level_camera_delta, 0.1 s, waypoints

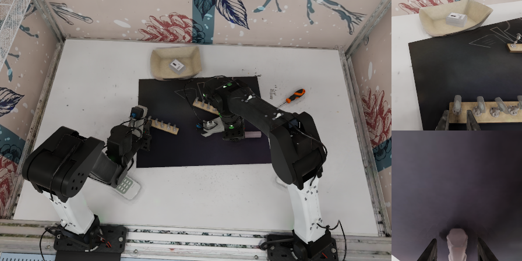R 151 870 385, 26 97 -1, -2 1 100, 41. L -148 857 417, 33 42 85, 93 -1 -36, 19. Camera 891, 2 91 42, 100 -2 0

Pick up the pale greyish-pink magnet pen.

R500501501501501500499 L500503498499500500499
